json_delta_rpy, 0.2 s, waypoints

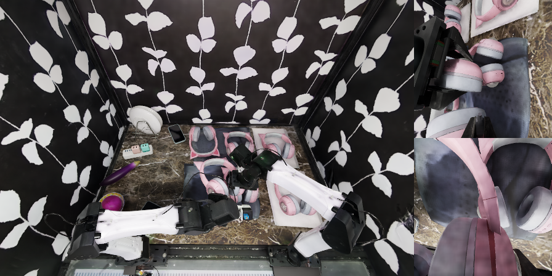R 233 -82 170, 13 19 -97, 2 -98 -19, 58. L 150 -23 211, 58 -45 -68, -76 -2 -65, 10. Camera -109 58 897, 64 -1 -77, 0 -100 2

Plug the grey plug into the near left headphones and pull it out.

{"right": {"position": {"x": 0.8, "y": -0.6, "z": -0.1}, "rotation": {"roll": -0.3, "pitch": -0.3, "yaw": -0.1}, "grip": 0.19}, "left": {"position": {"x": -17.5, "y": -19.8, "z": 0.8}, "rotation": {"roll": -1.5, "pitch": 1.0, "yaw": -1.5}, "grip": 0.00}}
